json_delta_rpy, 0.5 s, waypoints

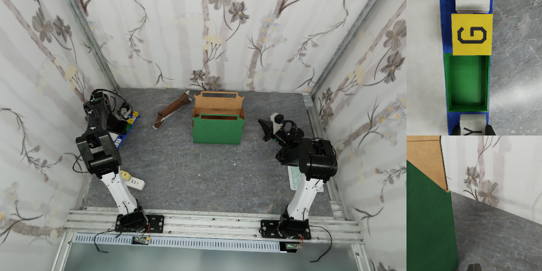R 465 -222 117, 74 68 -2, 68 -74 -2, 0. L 400 448 79, 14 -8 -99, -31 -95 3, 20. Camera -122 33 974, 50 2 -86, 4 -100 0

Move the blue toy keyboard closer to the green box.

{"left": {"position": {"x": -55.2, "y": -42.2, "z": 58.8}, "rotation": {"roll": 0.6, "pitch": -1.6, "yaw": -2.3}, "grip": 0.00}}
